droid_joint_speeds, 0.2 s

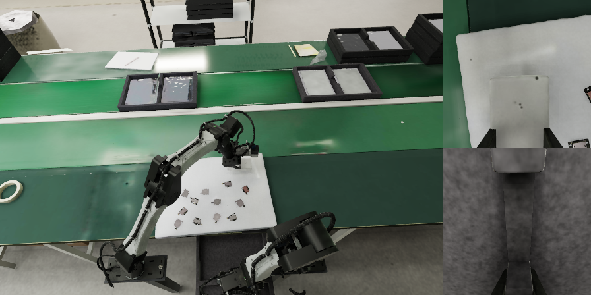R joints 106 95 22 -19 0 16, -47 -119 -69, 1 -2 -100, 100 0 1, 18. L joints -41 140 126 -60 19 52, 378 -111 73, 0 -43 -90, -100 8 -3, 39. Camera -149 -43 958, 57 0 -82, -4 -100 -3

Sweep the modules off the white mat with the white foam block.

[0.00, 0.00, 0.00, 0.00, 0.00, 0.00, 1.00, -0.04, -0.12, -0.68, 0.46, -0.04, -0.07, 1.00]
